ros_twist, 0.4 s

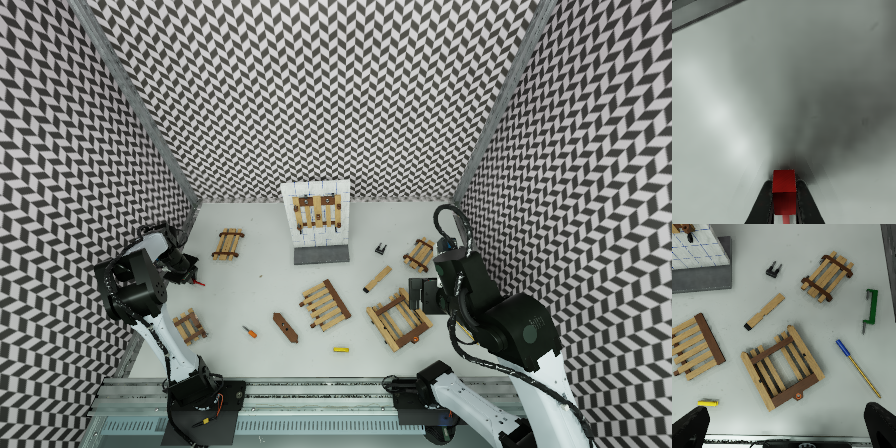R 163 -269 326, 64 2 -77, 1 -100 -2, 92. L 351 463 14, -1 -1 -100, 94 -34 0, 12. Camera -113 -59 887, 63 1 -77, 0 -100 -1

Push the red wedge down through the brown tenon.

right_twist: {linear: {x: 0.062, y: 0.039, z: 0.010}, angular: {x: -0.02, y: -0.15, z: 0.24}}
right_gripper: {position: 0.092}
left_twist: {linear: {x: -0.029, y: -0.009, z: 0.063}, angular: {x: -0.01, y: 0.12, z: 0.00}}
left_gripper: {position: 0.000}
